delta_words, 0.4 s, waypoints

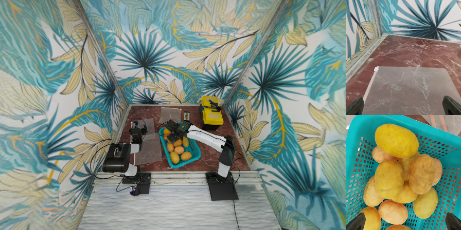R 35 729 370, -10 93 36, 79 -14 59, 93. L -294 786 489, -26 30 92, 96 1 27, 93. Camera 905, 1 78 62, 100 -2 0

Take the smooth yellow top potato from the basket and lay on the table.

R left 33 down 4 near 10 tipnear 5 ccw 5 tipright 3
